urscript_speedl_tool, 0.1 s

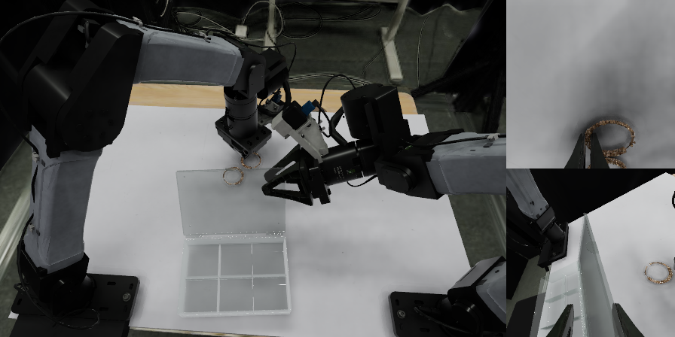R 21 447 257, -92 39 -5, 14 45 88, 37. L -29 566 400, 0 100 0, 72 0 -70, 6. Camera 579, -2 84 54, 100 2 0

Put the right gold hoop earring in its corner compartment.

speedl(in_tool([0.000, 0.000, 0.000, 0.00, 0.00, 0.00]), a=5) # right
rq_move(154) # right
speedl(in_tool([-0.090, -0.024, -0.160, 0.00, -0.12, 0.01]), a=5) # left
rq_move(255) # left
